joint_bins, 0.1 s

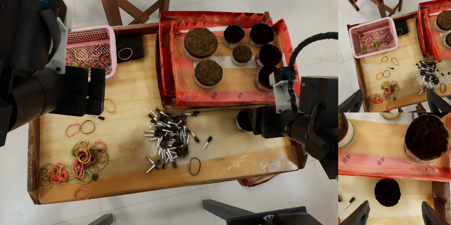R joints -4 67 42 -37 -2 -3, 278 -284 109, 47 0 -88, 0 -100 0, 75. L joints -29 87 98 -71 -8 -14, 325 120 290, 50 -11 -86, -22 -98 0, 92. Camera 151 4 655, 27 -9 -96, -13 -99 6

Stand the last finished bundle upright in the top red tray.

130 125 123 130 129 130 208 128 128 128 128 128 128 254
